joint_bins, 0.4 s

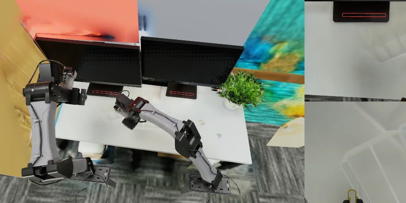R joints 58 132 122 -67 -1 -3, 261 122 88, 10 20 -97, 88 -48 -1, 8. L joints 13 76 99 -84 6 12, 274 359 305, 48 2 -88, 0 -100 -2, 91. Camera -107 -3 966, 51 2 -86, 8 -100 2

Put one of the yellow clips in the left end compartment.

126 140 144 124 126 123 11 128 128 128 128 128 128 254
